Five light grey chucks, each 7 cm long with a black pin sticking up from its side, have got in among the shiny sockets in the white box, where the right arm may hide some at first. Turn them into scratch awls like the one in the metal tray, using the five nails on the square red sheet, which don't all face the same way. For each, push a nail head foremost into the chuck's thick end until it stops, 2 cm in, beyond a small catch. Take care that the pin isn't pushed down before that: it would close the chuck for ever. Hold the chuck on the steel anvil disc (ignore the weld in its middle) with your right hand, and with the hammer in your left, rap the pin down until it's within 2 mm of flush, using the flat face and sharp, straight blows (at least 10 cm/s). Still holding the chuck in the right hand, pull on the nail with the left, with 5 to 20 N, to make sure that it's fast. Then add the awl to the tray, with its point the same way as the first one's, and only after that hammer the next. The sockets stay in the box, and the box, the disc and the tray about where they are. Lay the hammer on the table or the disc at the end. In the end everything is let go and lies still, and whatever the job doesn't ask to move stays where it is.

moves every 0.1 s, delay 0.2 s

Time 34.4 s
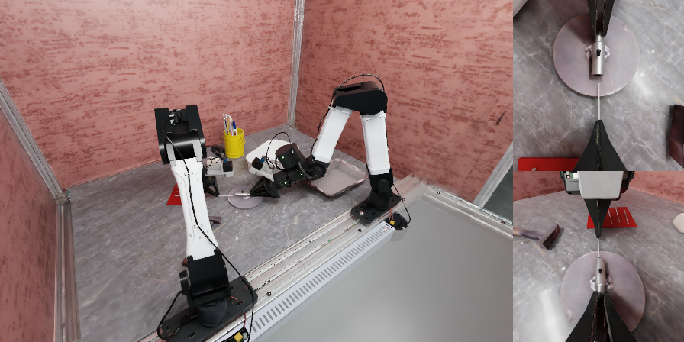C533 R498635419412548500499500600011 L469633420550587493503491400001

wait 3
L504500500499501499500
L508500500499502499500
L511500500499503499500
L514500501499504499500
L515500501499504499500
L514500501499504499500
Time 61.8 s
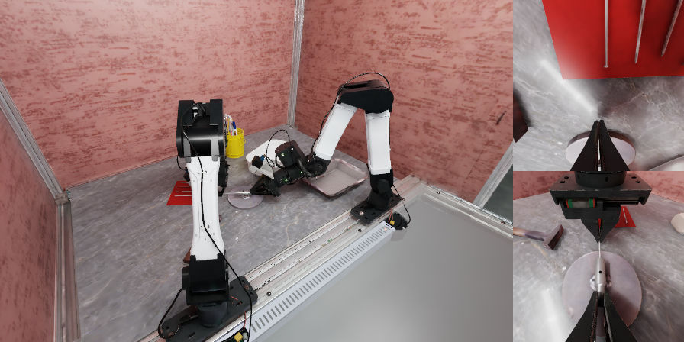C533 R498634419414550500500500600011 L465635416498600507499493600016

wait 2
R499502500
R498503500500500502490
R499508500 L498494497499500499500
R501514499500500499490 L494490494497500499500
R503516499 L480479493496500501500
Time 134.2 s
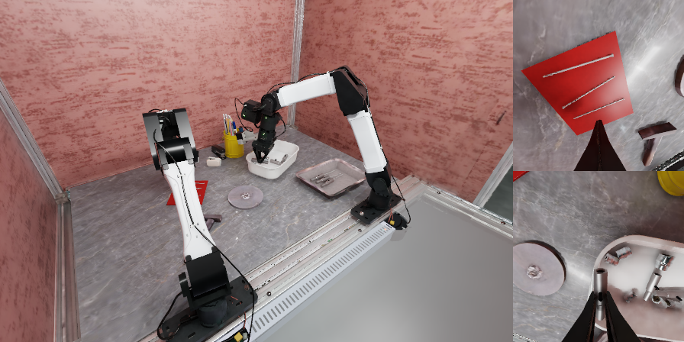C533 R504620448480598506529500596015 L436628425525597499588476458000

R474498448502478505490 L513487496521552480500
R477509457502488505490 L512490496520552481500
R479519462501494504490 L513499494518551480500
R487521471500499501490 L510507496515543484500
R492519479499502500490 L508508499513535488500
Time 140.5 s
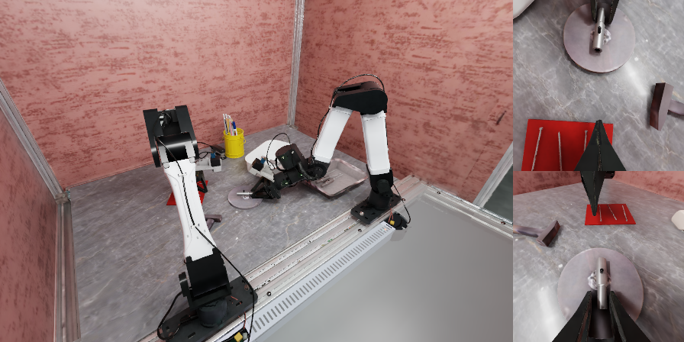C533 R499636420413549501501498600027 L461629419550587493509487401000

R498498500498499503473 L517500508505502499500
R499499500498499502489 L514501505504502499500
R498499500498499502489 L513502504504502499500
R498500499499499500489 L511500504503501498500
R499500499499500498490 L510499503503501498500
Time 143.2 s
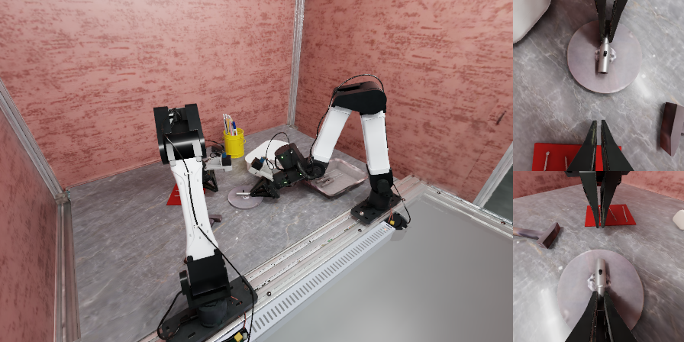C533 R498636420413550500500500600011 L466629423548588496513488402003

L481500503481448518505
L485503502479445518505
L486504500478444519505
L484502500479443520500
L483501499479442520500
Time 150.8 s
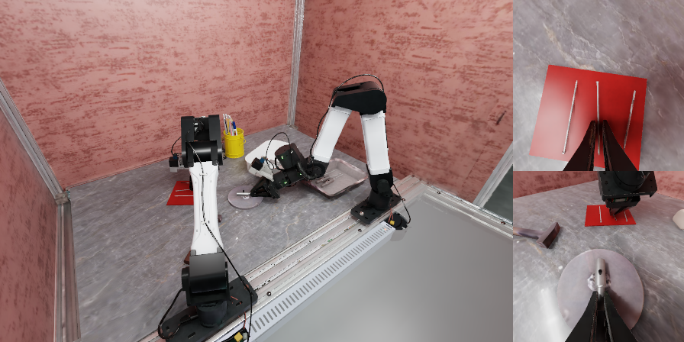C533 R498636420413550500500500600011 L438635427448586498484493598013

L501505498498500499487
L501503499499500499487
L501503500
L503502500
L504501500
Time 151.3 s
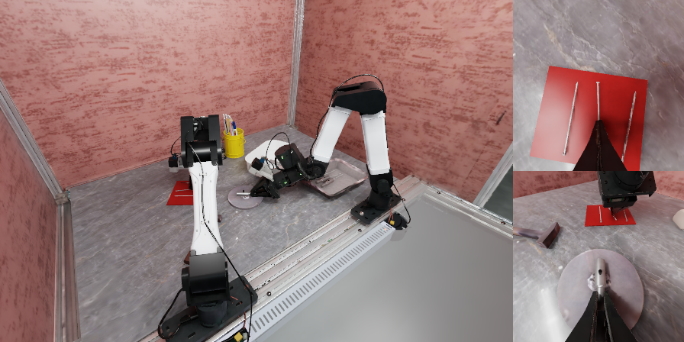C533 R498636420413550500500500600011 L437635427448586497484493598001

L504500499
L504494497498501499500
L504489495497501499500
L505478498498502497500
L506467503500504496500
L509465508501515492500
L512470509501525488500
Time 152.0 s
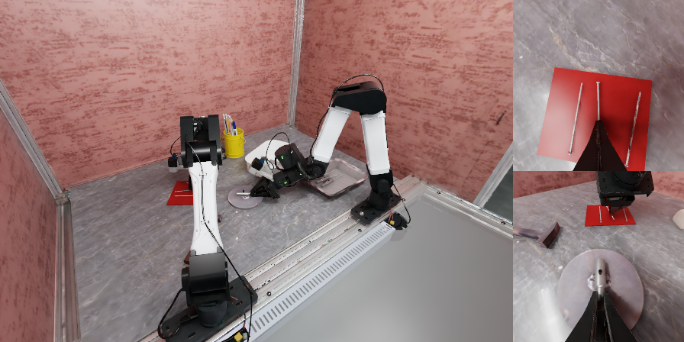C533 R498636420413550500500500600011 L438633426449586496485496599001

L515480502495538484500
L516490500492547481500
L517498497488553480500
L519500495487556479500
L520499494487557478500
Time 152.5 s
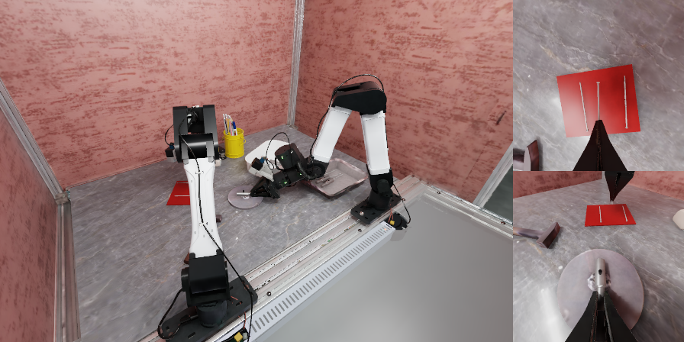C533 R498636420413550500500500600011 L439626425467594505524503597001

L521496493488558478500
L520494492488558478500
L519492492489558478500
L517491501494558479500
L516497506497558481500
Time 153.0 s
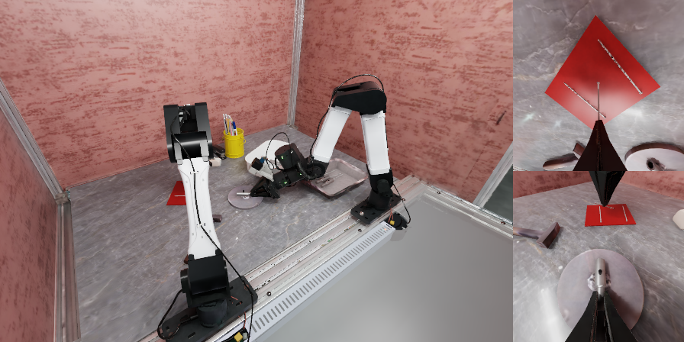C533 R498636420413550500500500600011 L442627424495600501579504561001

L517505506503559483500
L519510506509559485500
L520510501514559484500
L520499502520558484500
L519487506525558483500
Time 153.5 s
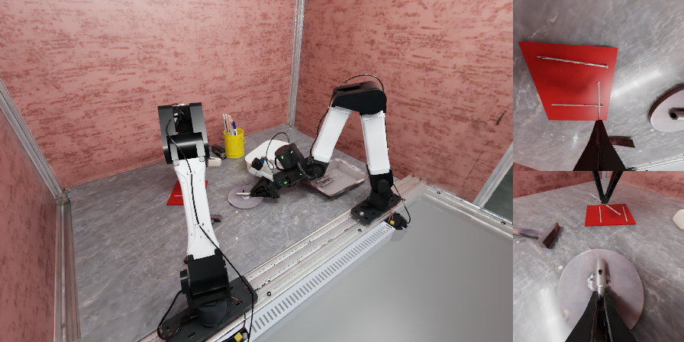C533 R498636420413550500500500600011 L447629424515599497599485498001

L521486506525558483500
L522489504525558482500
L523492500523558481500
L522492498523557481500
L521491497523557482500
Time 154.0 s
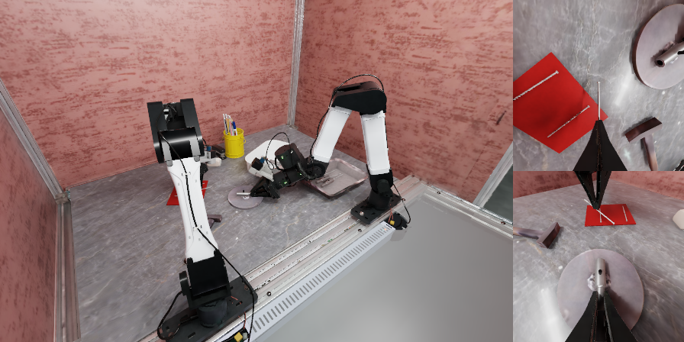C533 R498636420413550500500500600011 L452627421534594502572475435001

L523496500521551484500
L524502504518546487500
L528510508513534490500
L530514509508524492500
L531514509504516493500
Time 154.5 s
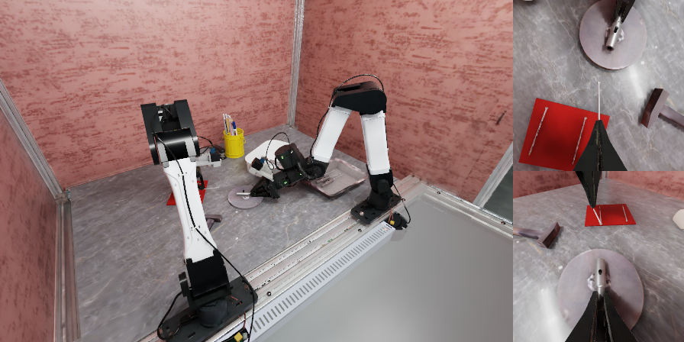C533 R498636420413550500500500600011 L457625419545590499520488403001

L530514509503511493500
L526515507501507493500
L522516505500504493500
L520515503499503493500
L519513502499502493500
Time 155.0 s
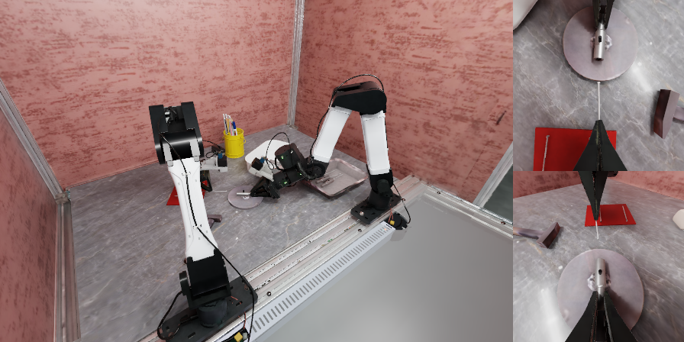C533 R498636420413550500500500600011 L463628421544589495506492401001

L517510503499502493500
L516508503499501493500
L515507503499501493500
L514507503499501493500
L514507503499501493500
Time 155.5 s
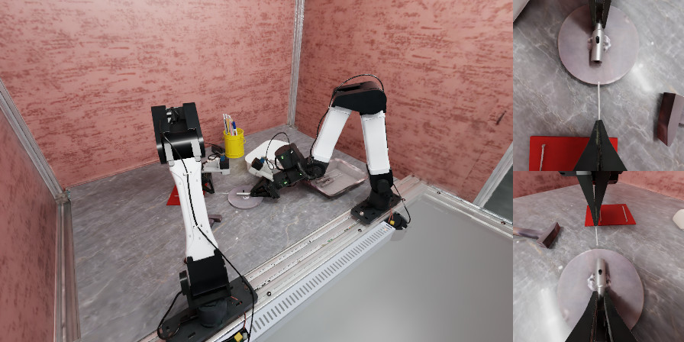C533 R498636420413550500500500600011 L465630420545589495505492400001

L515507503499501493500
L512505503499501494500
L508501503500500496500
L503497503
L500496503
L499497502
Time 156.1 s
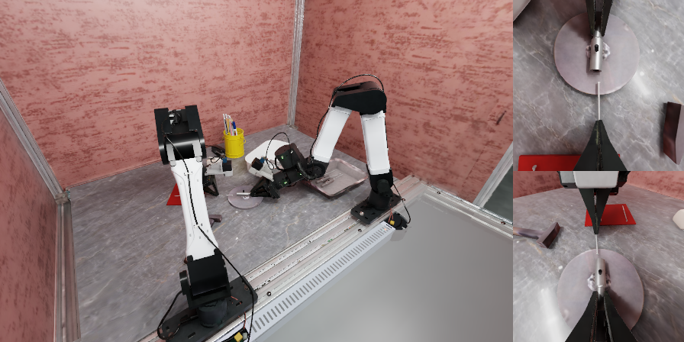C533 R498636420413550500500500600011 L468632421550586493503490401001

L499498501
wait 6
L502500499499501501500
L505500499
L508500500500503501500
L511501500500503501500
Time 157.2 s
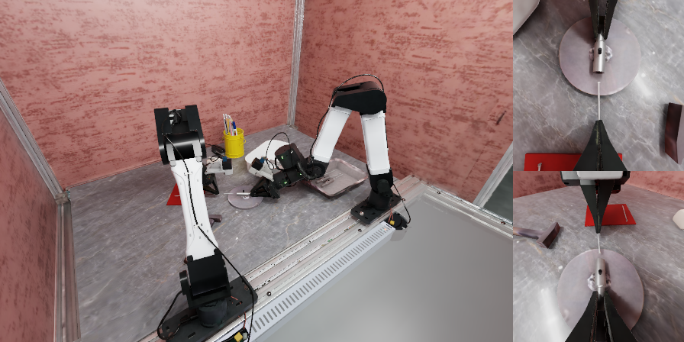C533 R498636420413550500500500600011 L469631422550586493503491400001

L511501500500503501500
L510501499500503501500
L509501499500503501500
L509501499500503501500
L516499498499504498500
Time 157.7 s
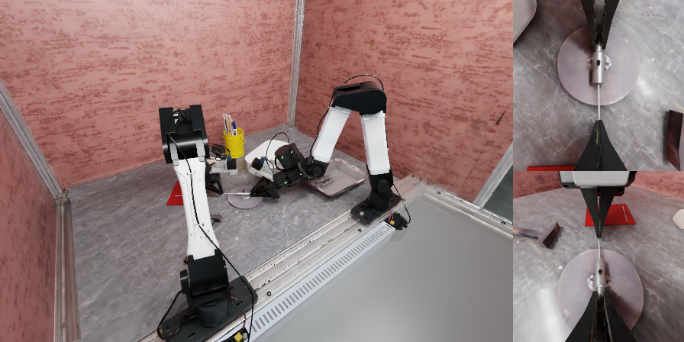C533 R498636420413550500500500600011 L472632422550586492499491400001

L523497497499504495500
L527496496498504493500
L528494494498503491500
L524494494498502491500
L520494494498501491500
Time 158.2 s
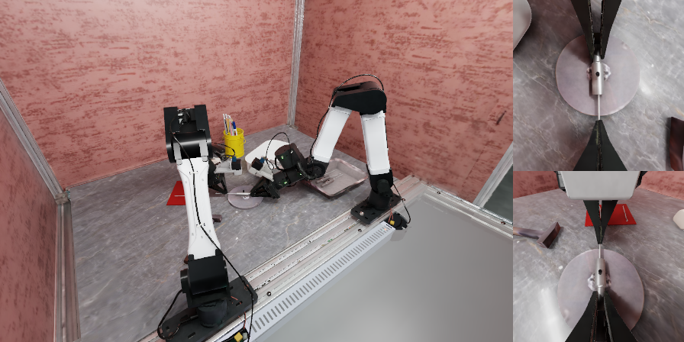C533 R498636420413550500500500600011 L477632422549587490495491401001

L519494494498501491500
L519494494498501491500
L519494494498501491500
L519494494498501491500
L519494494498501491500
L519494494497501492500
L518494494498501492500
L518495494498501492500
L510497496498500495500
L503499497499500498500
L503499497499500498520
L504499497499500498520
L502499498499500498514
L493502500
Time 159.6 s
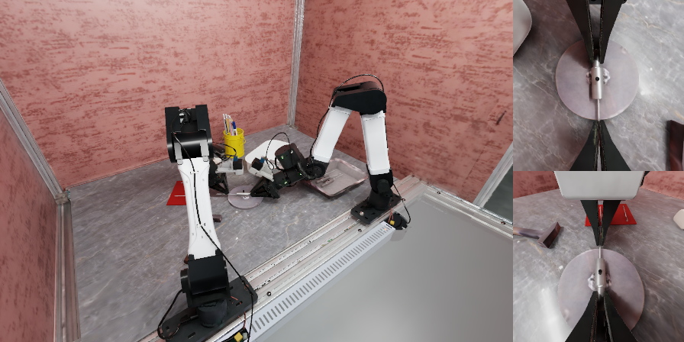C533 R498636420413550500500500600011 L480631421552584488494490401019

L487504502501499504500
L485505503502499505500
L487505503502499505500
L487505503502499505500
L489501500500500504500
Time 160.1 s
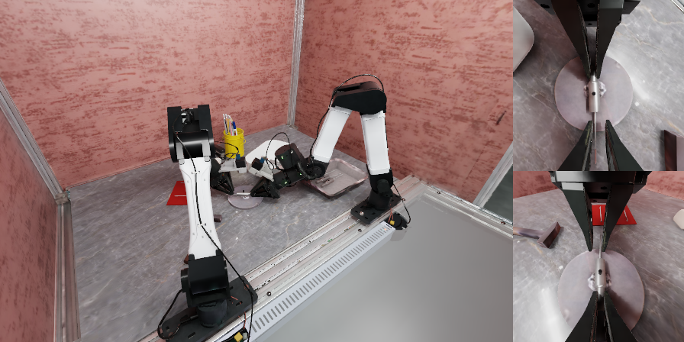C533 R498636420413550500500500600011 L481630421555583487493489401019

L491495496498500503500
L488483500501499502512
L484471505503498502512
L479467504508485504510
L476468500511474505500
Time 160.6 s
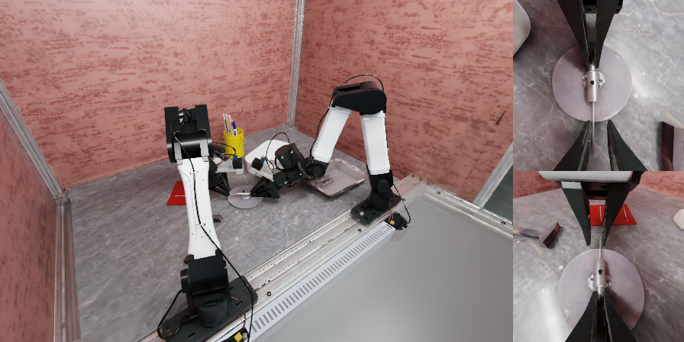C533 R498636420413550500500500600011 L477629421552584488496488401031

L479476483509459506506
L479482480508448507500
L480491473505440507505
L479495472503435506500
L479496471502433505505
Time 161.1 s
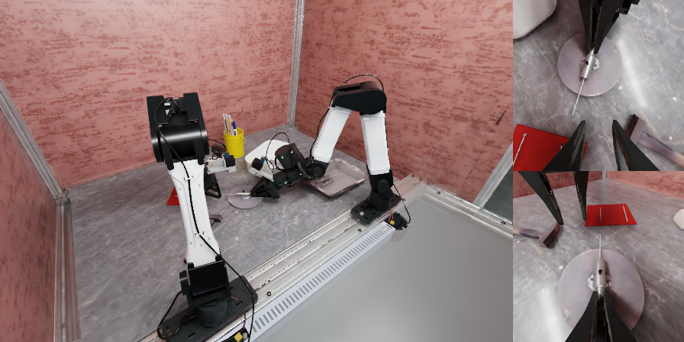C533 R498636420413550500500500600011 L470624407546588512540491409038

L479496469502432504500
L481499470503441502500
L483503469503450500500
L485505479503466499500
L487505486503479499500
